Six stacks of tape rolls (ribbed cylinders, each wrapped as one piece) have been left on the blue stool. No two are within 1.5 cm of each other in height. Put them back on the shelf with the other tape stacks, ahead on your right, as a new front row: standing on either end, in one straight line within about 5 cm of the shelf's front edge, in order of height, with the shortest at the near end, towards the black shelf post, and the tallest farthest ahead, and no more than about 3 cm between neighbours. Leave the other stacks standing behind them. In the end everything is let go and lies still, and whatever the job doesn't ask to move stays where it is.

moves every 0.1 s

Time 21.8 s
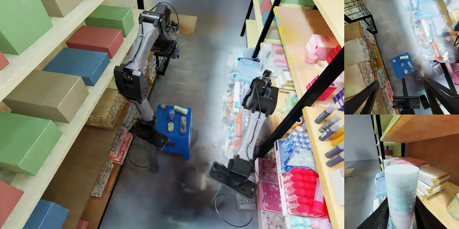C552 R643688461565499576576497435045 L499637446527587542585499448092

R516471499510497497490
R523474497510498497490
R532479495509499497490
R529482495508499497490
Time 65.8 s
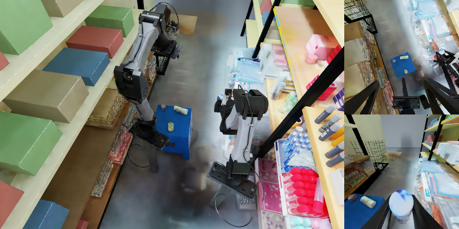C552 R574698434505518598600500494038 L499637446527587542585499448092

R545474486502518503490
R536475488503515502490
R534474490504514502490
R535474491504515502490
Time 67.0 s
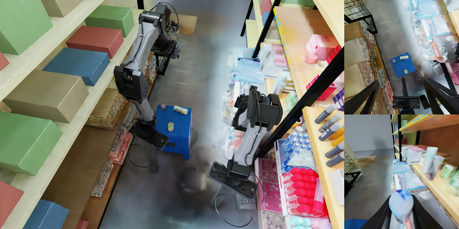C552 R608688427546518587588501453038 L499637446527587542585499448092

R546466490508518500490
R538466491508515500490
R537473492507515500490
R538482491505515500490
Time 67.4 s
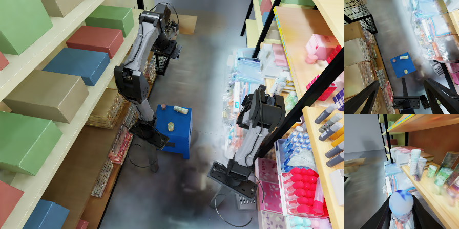C552 R619686425558517580581501441038 L499637446527587542585499448092

R545488490504517501490
R538492491504515501490
R539497491503515501490
R540497491503515501490
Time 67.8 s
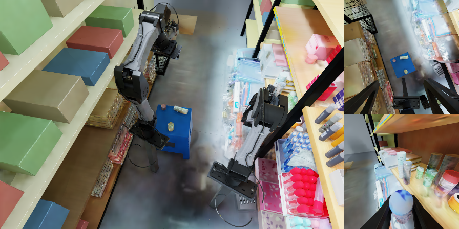C552 R631686423568517571572501430038 L499637446527587542585499448092

R545492491505516500490
R547491491506516499490
R546493491506516499490
R541494494508514498490
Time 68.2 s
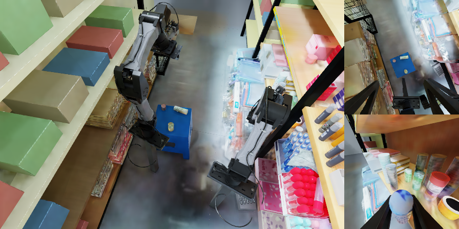C552 R645687421578516560561501421038 L499637446527587542585499448092

R536491496510513497490
R526493499510510497490
R520492501510508497490
R513491501509505496490
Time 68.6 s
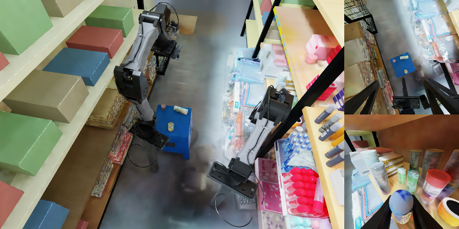C552 R652692421583516554554501416038 L499637446527587542585499448092

R510491501509504496490
R506492500507503497490
R504493501506502497490
R504493499504502498490
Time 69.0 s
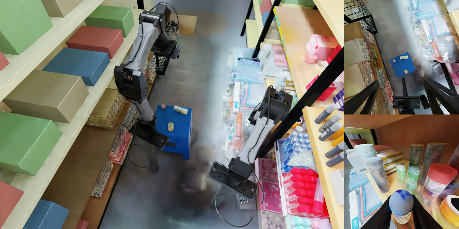C552 R653696421583517553554501416038 L499637446527587542585499448092

R505493497503502499490
R505492496502501499490
R505494495501501500490
R504497495499501501490
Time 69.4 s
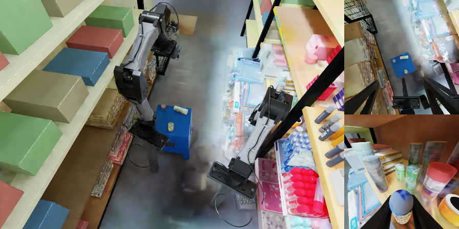C552 R654697420583518552553501415038 L499637446527587542585499448092

R503500495498501501490
R502500496497500501490
R502497496
R502497496
R502497496
R502497496
R502497496
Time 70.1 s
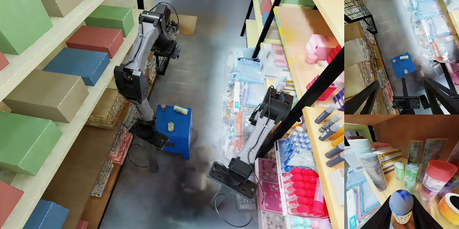C552 R654698420583519552553500415038 L499637446527587542585499448092

R501497497
R500498497
R499498498
R499498499
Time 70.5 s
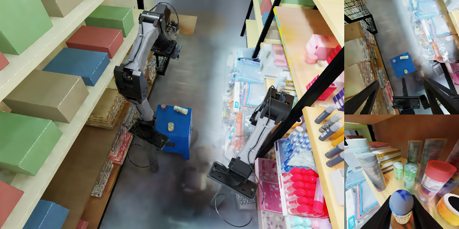C552 R655698420583520552553499415038 L499637446527587542585499448092

R499498499
R499498499
R499498499
R499498499
R499498499
R499498499
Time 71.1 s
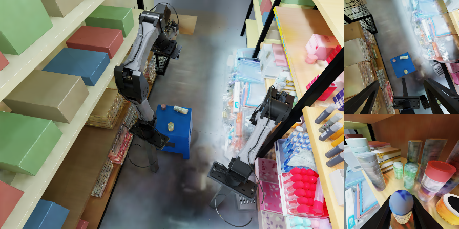C552 R655698419583521552553499415038 L499637446527587542585499448092

R499498499
R499498499
R499498499
R499498499
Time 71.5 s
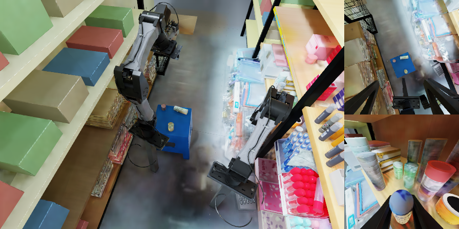C552 R655698419583521552553498415038 L499637446527587542585499448092

R500491501504500498529
R501484502507500496529
R501485502507500496526
R501484503507500496500
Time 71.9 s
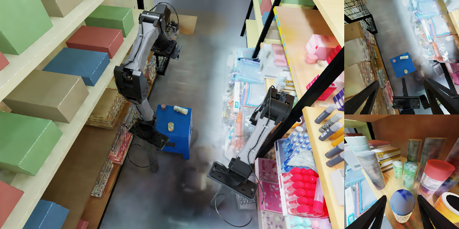C552 R654699419583521551553498415065 L499637446527587542585499448092

R499472501510501494500
R496461499512501493500
R493461497511501492500
R492463498509501492500
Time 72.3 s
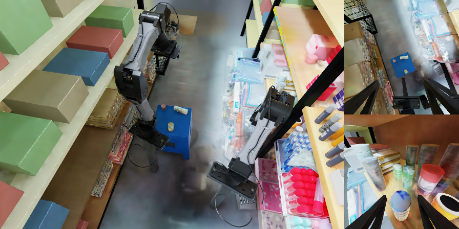C552 R653694417584518552553499415065 L499637446527587542585499448092

R486473495505500493500
R478481493501499494500
R467485495496495494500
R461485498492491494500
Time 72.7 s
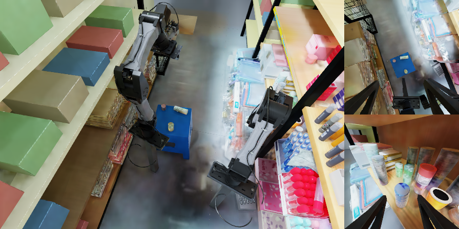C552 R646692414582519554556493418065 L499637446527587542585499448092

R467485501493491494500
R465491504491490494500
R461499507489488495500
R461504507488488496500
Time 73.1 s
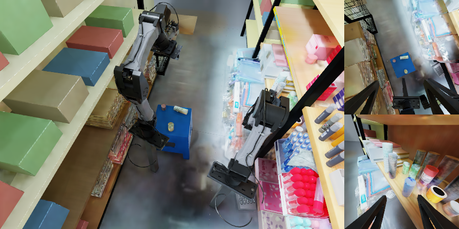C552 R634690413577522560564482425065 L499637446527587542585499448092

R460505508487489495500
R459505508486490494500
R467505506489492495500
R468506506488492495500
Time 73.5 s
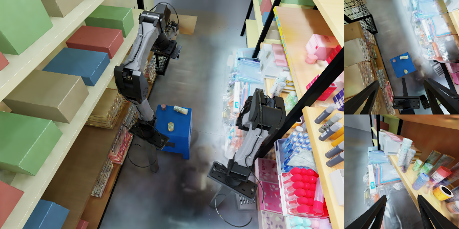C552 R621693416569528567572470438065 L499637446527587542585499448092

R468507507488492495500
R468507508489493496500
R465511513488491496500
R466514515488492496500
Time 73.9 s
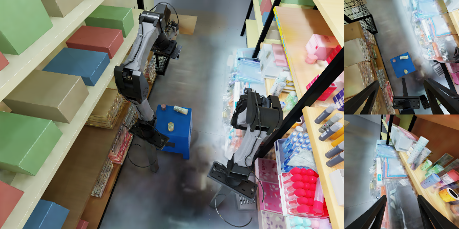C552 R610696418562535570578460451065 L499637446527587542585499448092

R467514518488491496500
R466515520488491495500
R466516521487491495500
R470518517488492496500
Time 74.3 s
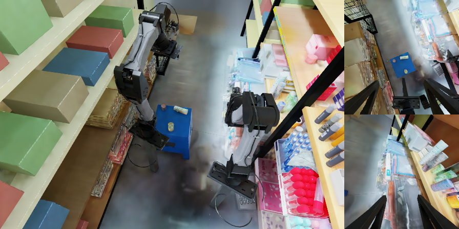C552 R598700423554542573581452467065 L499637446527587542585499448092

R469521516486491496500
R467521517486491495500
R467519518487490495500
R464520519487489496500
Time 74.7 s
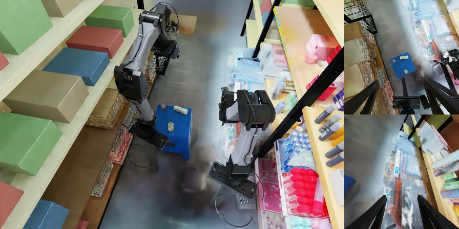C552 R587705426547550573583446484065 L499637446527587542585499448092

R464521518487488497500
R464521518488488498500
R461523517487487498500
R458526517485486497500
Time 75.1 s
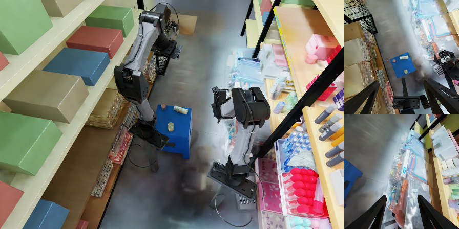C552 R577709430540557572582442501065 L499637446527587542585499448092

R462525515486487497500
R461526514485487497500
R460528513484486496500
R462527513486487497500
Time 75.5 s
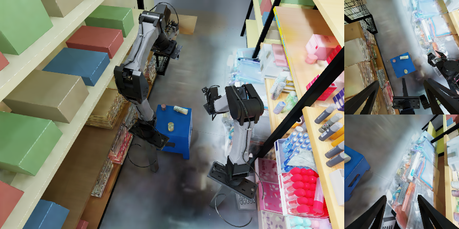C552 R566714434532566568578441520065 L499637446527587542585499448092

R460528512485486497500
R459530510483486496500
R462529511485487496500
R460530509484487496500
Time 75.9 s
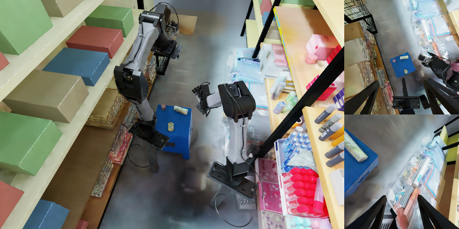C552 R555719438526573563572442537065 L499637446527587542585499448092

R459533507482486496500
R463532506484488496500
R461533505483487496500
R461536502481486495500
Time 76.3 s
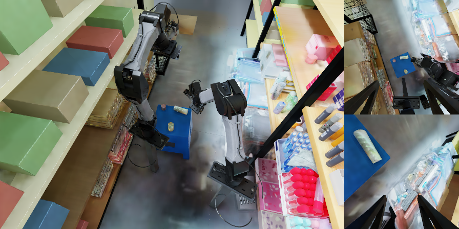C552 R544725442521580556564445554065 L499637446527587542585499448092

R465534502483487496500
R463534501482487495500
R462536500481486495500
R464534501483488495500
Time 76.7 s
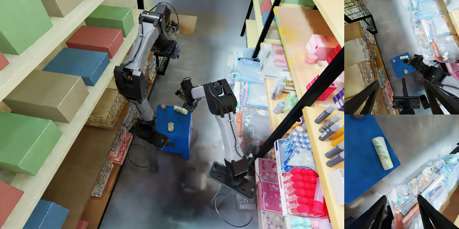C552 R533730446518586548555451568065 L499637446527587542585499448092

R464534500484488496500
R465535499484488496500
R474531497487491497500
R477529496489493497500
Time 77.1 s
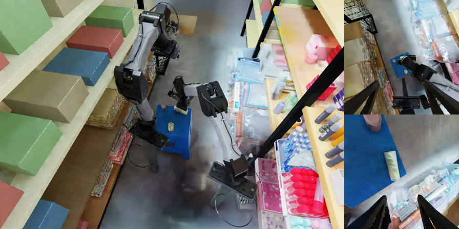C552 R524734450515589542546456577065 L499637446527587542585499448092

R478528496490493497500
R482526498492495498500
R483525497493495498500
R484525495493496498500
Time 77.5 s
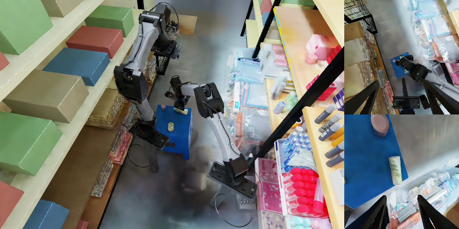C552 R520735452514591540542458580065 L499637446527587542585499448092

R484525498493496498500
R484525497494496499500
R487524494494497498500
R490524493494498498500
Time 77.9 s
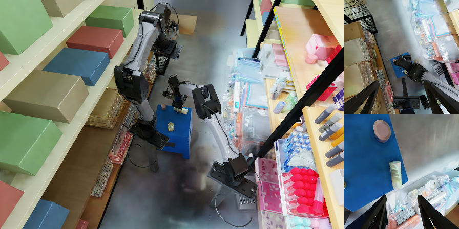C552 R517736454513591539540459582065 L499637446527587542585499448092

R490523495495498499500
R491523495496498499500
R495523493496499498500
R498522491495499497500
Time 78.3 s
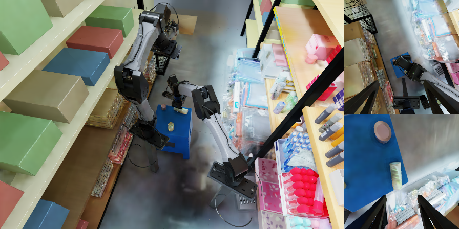C552 R516737454513591538540459582065 L499637446527587542585499448092

R500522490495500496500
R501522490495500495500
R501522492496500496500
R500521493497500496500
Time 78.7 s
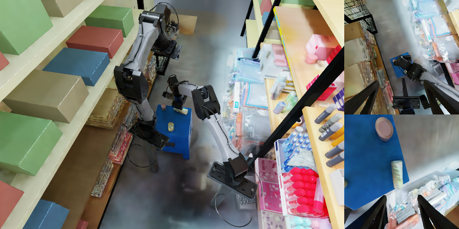C552 R517737453514592537539460583065 L499637446527587542585499448092

R499521494497500497500
R500521494497500496500
R500521494497500496500
R499521494497500497500
R499521494497500497500
R499521494497500497500
R499521494497500497500
R499521494497500497500
R499519494497500497500
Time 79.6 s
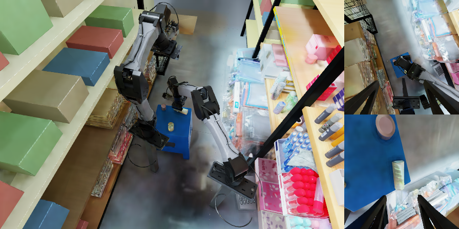C552 R517741453515592535539462584065 L499637446527587542585499448092

R499512496498500497500
R500503499
R500497502
R500496503
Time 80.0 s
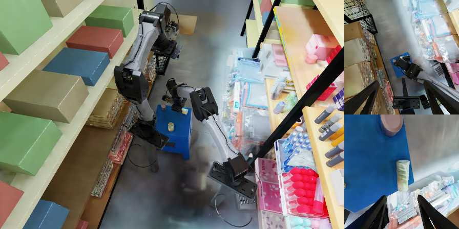C552 R516743451516593534538463585065 L499637446527587542585499448092

R500497502
R500497502
R500497502
R500498502
R500497502
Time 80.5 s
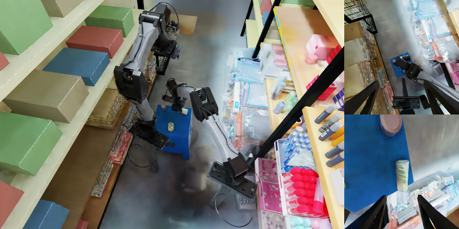C552 R516743451516593534538462585065 L499637446527587542585499448092

R500498501
hold
hold
R501498501
R501498501
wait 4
R501512508501499502491
R502525515502497504491
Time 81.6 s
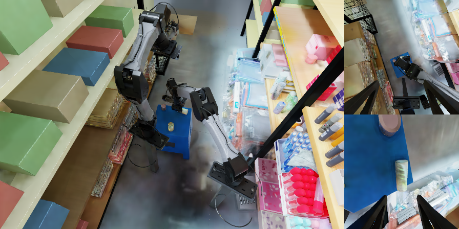C552 R517743452517592534537462584060 L499637446527587542585499448092

R502527515502497504495
R504531513501498504500
R505528514501499504500
R504523517502499504500
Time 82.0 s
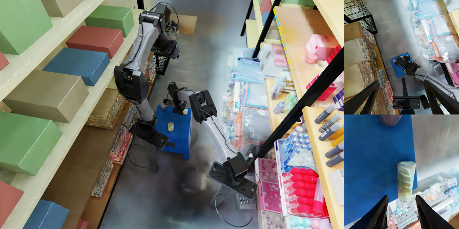C552 R519753453518593533536463586058 L499637446527587542585499448092

R503522514501499504500
R502516510501499504500
R502514506499500503500
R503513504498500503500
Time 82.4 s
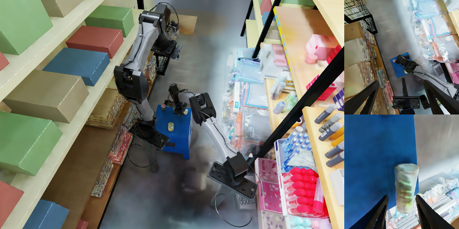C552 R520758456518592534536462585058 L499637446527587542585499448092

R503511503498500503500
R504512500497500502500
R505513499497500502500
R504512501
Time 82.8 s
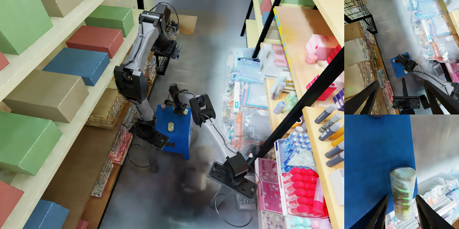C552 R520759457517592534536462585058 L499637446527587542585499448092

R504512500498500502500
R503505502500500502500
R502501503501500501500
R502502501
R503502501
R503503501
R503503501
R503502501
R503502501
R503503501
R503502501
R503503501
R503503501
R503503501
R503502501
R503502501
R502505501500500503500
R500508501500499504500
R501509501499499504500
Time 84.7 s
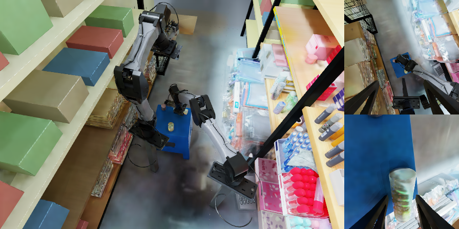C552 R520760457517592534536461585058 L499637446527587542585499448092

R503510501499500504500
R503506501500500502500
R504502501500501500500
R504503501
R503503501
R503503501
R503503501
R503503501
R503503501
R503503501
R503503501
R503503501
R502503500
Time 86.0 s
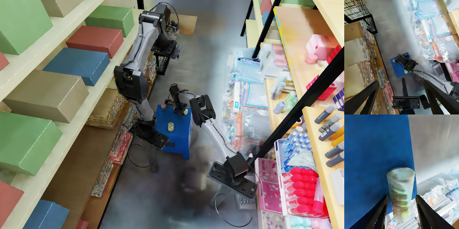C552 R521760458517592535537461585058 L499637446527587542585499448092

R501503499
R500503499
R500503499
R500503499
R500503499
R500502499
R500503499
R500503499
R500503499
R500502499500500501460
R500502499500500501460
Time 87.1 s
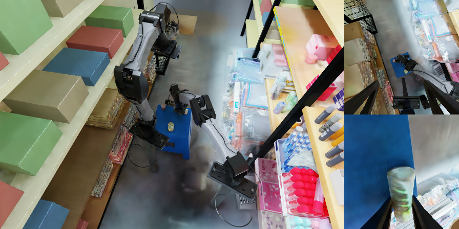C552 R521760458517592534537461585037 L499637446527587542585499448092

R500502499500500501462
R499502498500500501464
R498502498499499501464
R498502498499499501464
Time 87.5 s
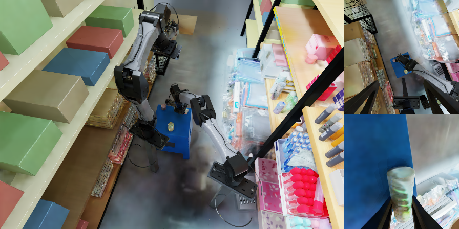C552 R521760458517592535537461584037 L499637446527587542585499448092

R498502497
R498502497
R498502497
R498502497
R498502497
R498502497
R498502497
R498502497
R498502497
R499502497
R499502497
R498480506505503501490
R498458514510506502490
R503442517516510503490
R508425522521514503490
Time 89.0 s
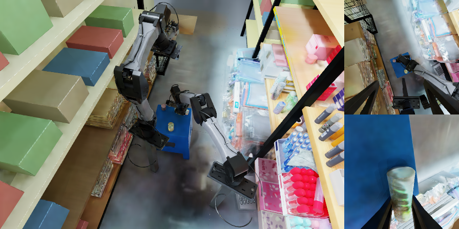C552 R523759455519592534540461583037 L499637446527587542585499448092

R504426527522513504490
R498432535522510505490
R507431531524512505490
R521430520525516503490
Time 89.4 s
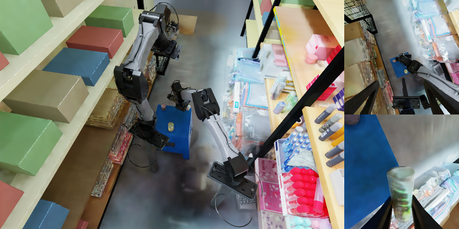C552 R525749458521587544547452574037 L499637446527587542585499448092

R534423512527520502490
R523426522527516503490
R510433529524511504490
R513433525526513504490
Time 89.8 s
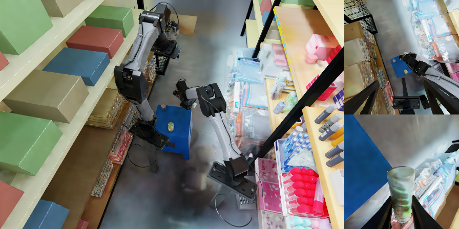C552 R534740458528581552555443561037 L499637446527587542585499448092

R525433512526516503490
R538427505529520502490
R529429514527517502490
R530426517530518503490
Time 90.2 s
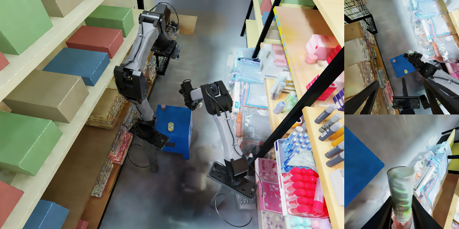C552 R544732455536574557560435546037 L499637446527587542585499448092

R533427514532519503490
R538430505531520502490
R541430505532521502490
R533434510530518503490
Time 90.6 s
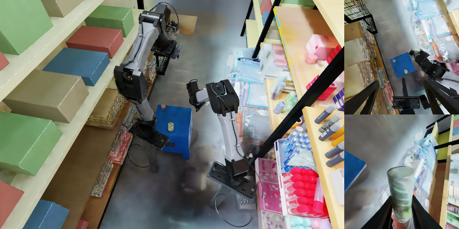C552 R555724452546564562565429526037 L499637446527587542585499448092

R532435508531518503490
R533435505531518502490
R529439504528516502490
R532438503529517502490
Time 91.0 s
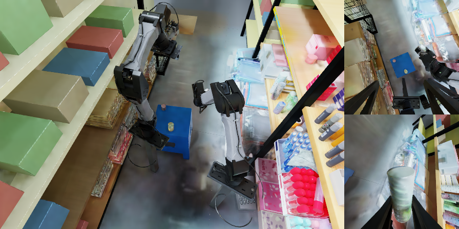C552 R565718451554554564567426507037 L499637446527587542585499448092

R535437502531518502490
R530441501528516502490
R533441500529517502490
R535440498531518502490
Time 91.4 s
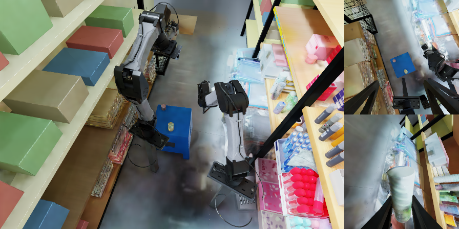C552 R574713449563545564566426488037 L499637446527587542585499448092

R529443498528516502490
R532443497529517502490
R535441495531518501490
R529445496528515501490
